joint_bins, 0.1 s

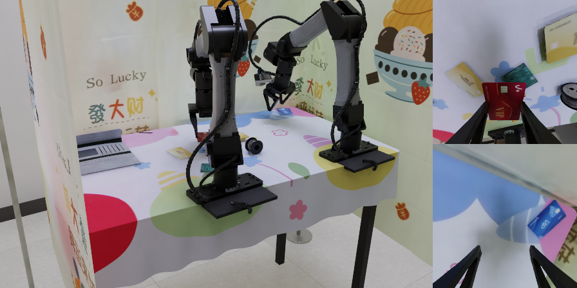R joints -1 99 66 -40 2 -17, 369 -242 60, 29 -4 -96, 25 -96 12, 75. L joints -20 89 58 -61 0 7, 235 147 64, -2 1 -100, -44 -90 0, 52. Camera -823 785 523, 78 -50 -37, -54 -84 0

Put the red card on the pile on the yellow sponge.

124 131 129 131 128 134 207 121 134 135 128 128 135 129
